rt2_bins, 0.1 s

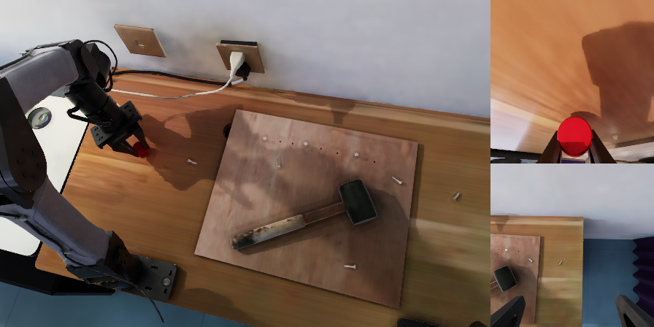R 274 -349 306, 48 1 -88, 2 -100 -1, 92. L 255 359 30, -21 -31 -93, 75 -65 5, 26. Camera 50 -1 709, 29 17 -94, 22 -97 -11

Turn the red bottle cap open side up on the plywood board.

0 128 128 128 128 128 128 0 128 128 125 129 128 128 203
